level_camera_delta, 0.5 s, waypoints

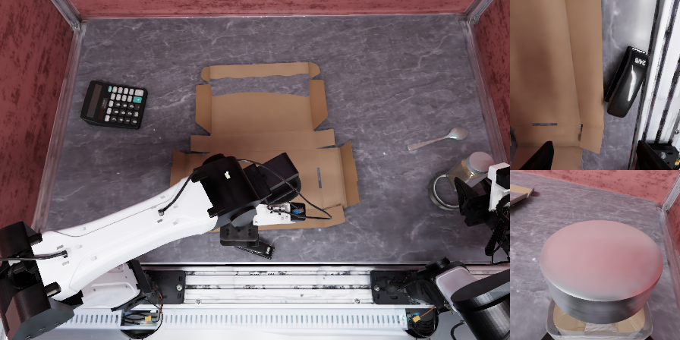R 459 697 203, -18 40 90, 96 -11 24, 47. L -34 652 114, 2 100 3, -1 3 -100, 71. Camera 786, -1 95 31, 100 2 0

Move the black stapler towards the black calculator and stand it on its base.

R503505479511497516455 L501521479500525505499
